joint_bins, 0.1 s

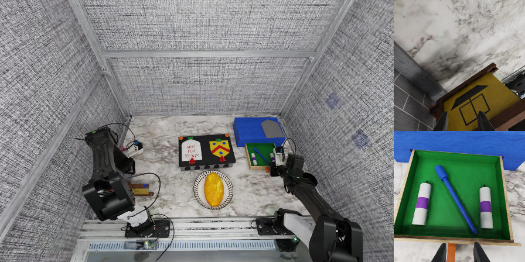R joints -11 60 22 -7 -8 -12, 281 -339 94, 73 -1 -68, 4 -100 6, 29. L joints 27 89 81 -92 7 59, 209 384 183, -8 -19 -98, -53 -82 21, 31. Camera -133 81 889, 63 -1 -77, -1 -100 0

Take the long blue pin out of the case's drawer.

127 156 157 106 125 107 66 128 128 128 128 128 128 82
